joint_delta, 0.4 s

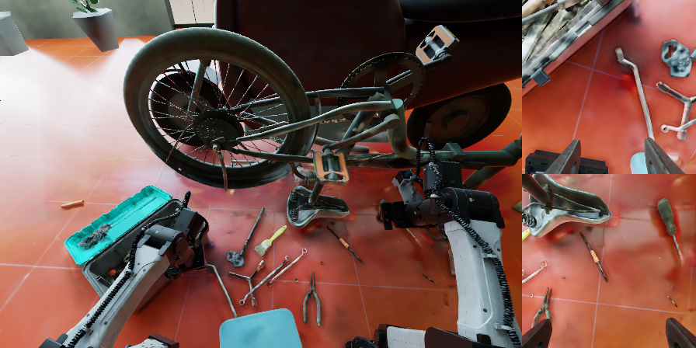R joints -12 77 98 -84 -6 -12, 277 -354 318, 48 0 -88, 2 -100 1, 94. L joints -20 73 67 -74 -6 -32, 224 247 176, 20 4 -98, 21 -98 0, 54. Camera -79 33 887, 69 -1 -72, -4 -100 -2

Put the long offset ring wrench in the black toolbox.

L411549424568508318476
